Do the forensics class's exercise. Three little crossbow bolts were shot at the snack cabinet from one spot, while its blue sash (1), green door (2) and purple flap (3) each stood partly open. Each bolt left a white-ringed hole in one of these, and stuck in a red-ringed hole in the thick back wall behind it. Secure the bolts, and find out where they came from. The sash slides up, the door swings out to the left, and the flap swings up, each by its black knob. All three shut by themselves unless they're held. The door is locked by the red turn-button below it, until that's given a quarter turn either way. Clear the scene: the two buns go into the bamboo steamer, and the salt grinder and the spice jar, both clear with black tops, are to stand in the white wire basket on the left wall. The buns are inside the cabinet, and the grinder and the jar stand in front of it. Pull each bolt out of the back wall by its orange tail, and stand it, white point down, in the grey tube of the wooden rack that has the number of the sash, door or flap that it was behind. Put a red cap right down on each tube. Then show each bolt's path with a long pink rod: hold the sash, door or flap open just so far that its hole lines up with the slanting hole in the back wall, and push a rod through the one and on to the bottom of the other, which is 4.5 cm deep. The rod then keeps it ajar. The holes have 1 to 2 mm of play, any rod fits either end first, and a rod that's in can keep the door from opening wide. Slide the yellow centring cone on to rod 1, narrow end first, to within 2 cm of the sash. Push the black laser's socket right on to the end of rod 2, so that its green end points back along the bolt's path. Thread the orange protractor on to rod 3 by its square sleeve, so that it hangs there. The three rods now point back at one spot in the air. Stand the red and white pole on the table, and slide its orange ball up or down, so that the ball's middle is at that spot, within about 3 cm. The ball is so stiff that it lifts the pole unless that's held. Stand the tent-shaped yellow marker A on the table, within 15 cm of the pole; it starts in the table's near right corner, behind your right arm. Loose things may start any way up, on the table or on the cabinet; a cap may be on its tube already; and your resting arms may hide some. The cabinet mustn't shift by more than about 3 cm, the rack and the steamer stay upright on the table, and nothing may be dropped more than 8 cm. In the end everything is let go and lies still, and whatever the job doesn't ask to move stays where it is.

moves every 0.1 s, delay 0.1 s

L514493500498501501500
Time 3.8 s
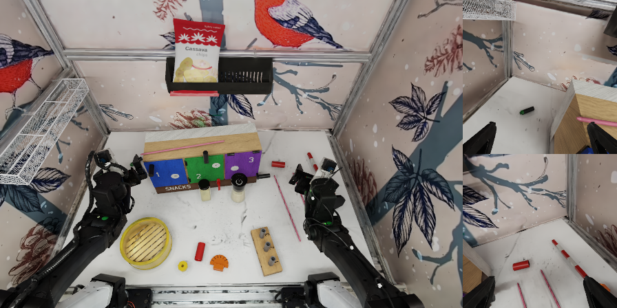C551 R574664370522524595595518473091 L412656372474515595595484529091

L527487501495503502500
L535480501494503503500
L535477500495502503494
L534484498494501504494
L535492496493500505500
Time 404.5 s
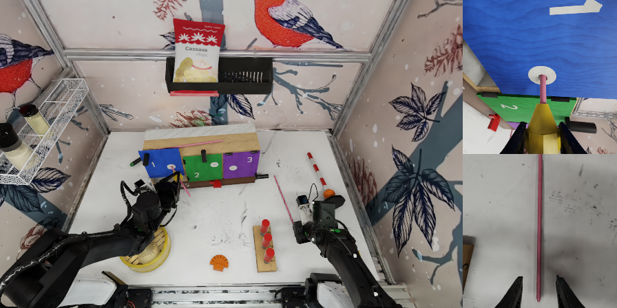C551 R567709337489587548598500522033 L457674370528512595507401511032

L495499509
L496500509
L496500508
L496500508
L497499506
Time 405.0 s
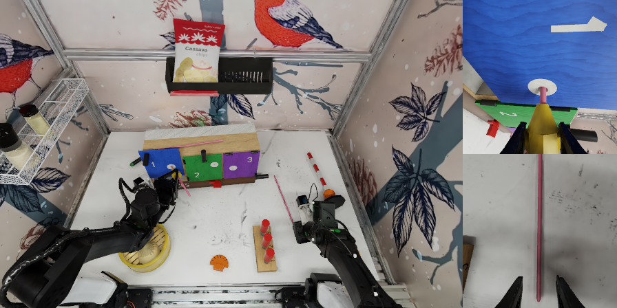C551 R567709337489587548598500522033 L455674372527512595506401511032

L499499504
L500500503
L500500502
L500500502
L500499502
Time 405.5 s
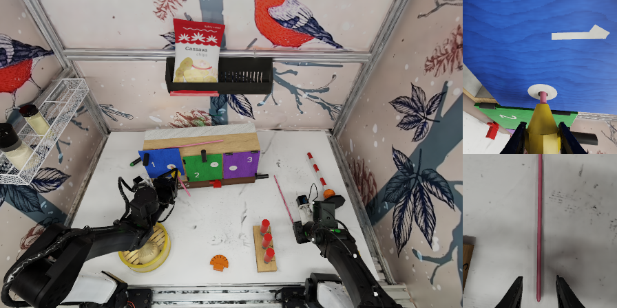C551 R567709337489587548598500522033 L454674373527512595506401511032

hold
hold
hold
hold
R499506504 L500500500500500501519
R498513507 L500501500500500501519
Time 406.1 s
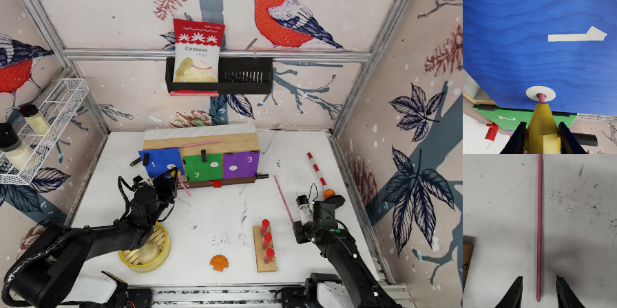C551 R567709337489587548598500522033 L454674374527512595507401511032

R498518510 L500500500500500500517
R497522511
R496522511 L500502499
R496519512504499500500 L500502499
R496512510504499500500 L494501493
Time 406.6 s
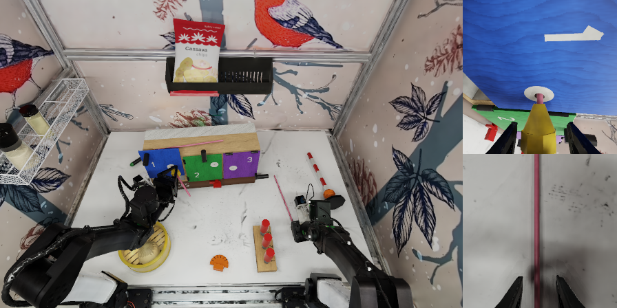C551 R567716340490589545598501521033 L454674374527512595507401510049

R497506507504499499500 L489500488
R497502504503499499500 L488500486
R497504500 L488501483
R498505498 L491505485
R498505497 L491507486
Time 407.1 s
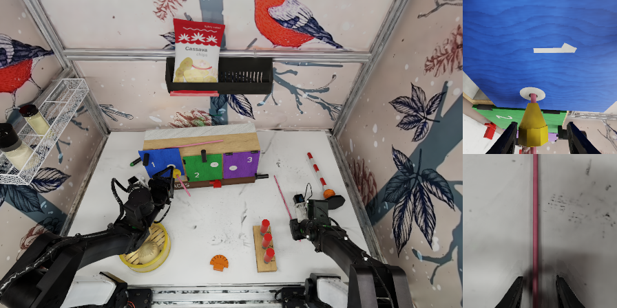C551 R566717343490587548598500521033 L451671371527510596506401509049

R498505497 L492507487
R498504497 L493508487497501501500
R499502498 L493508487498501502500
R500502497 L493508488498501502500
R500502497 L494509490497501502500
